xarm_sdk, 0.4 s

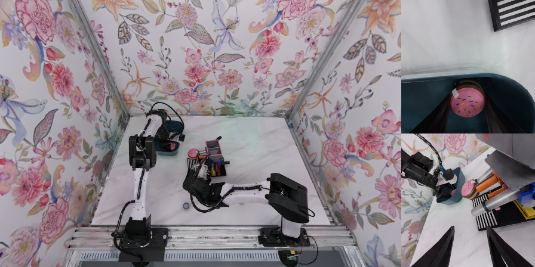R 261 92 117, 84 26 -47, -5 -84 -55, 55. L 470 240 35, -7 -25 -97, -98 19 2, 58. Camera -124 71 882, 63 -1 -77, 0 -100 1
right.set_servo_cartesian([260.9, 91.7, 117.5, -130.8, -43.8, -42.2])
right.set_gripper_position(496)
left.set_servo_cartesian([469.7, 240.5, 34.9, 178.6, -15.0, -100.4])
left.set_gripper_position(526)

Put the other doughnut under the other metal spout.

right.set_servo_cartesian([261.0, 91.7, 117.6, -130.7, -43.8, -42.3])
left.set_servo_cartesian([469.4, 244.1, 65.7, 178.6, -15.0, -100.4])
left.set_gripper_position(505)
